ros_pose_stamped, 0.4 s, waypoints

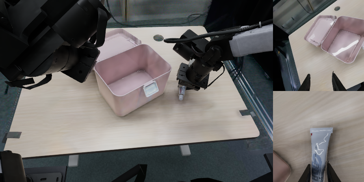R 313 -90 27, 27 8 -96, -31 -93 -17, 26. L 202 223 289, 75 -10 -66, -40 -86 -32, 36. Camera -119 136 566, 61 -8 -79, -7 -100 4
right_pose: {position: {x: 0.3131, y: -0.0903, z: 0.0267}, orientation: {x: -0.975, y: 0.168, z: -0.127, w: 0.065}}
right_gripper: {position: 0.0258}
left_pose: {position: {x: 0.2017, y: 0.2227, z: 0.2893}, orientation: {x: -0.873, y: 0.259, z: -0.409, w: 0.064}}
left_gripper: {position: 0.0362}

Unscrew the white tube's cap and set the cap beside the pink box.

right_pose: {position: {x: 0.3293, y: -0.0850, z: 0.0991}, orientation: {x: -0.958, y: 0.209, z: -0.132, w: 0.148}}
right_gripper: {position: 0.0209}
left_pose: {position: {x: 0.1888, y: 0.1749, z: 0.2851}, orientation: {x: -0.834, y: 0.292, z: -0.458, w: 0.095}}
left_gripper: {position: 0.0361}
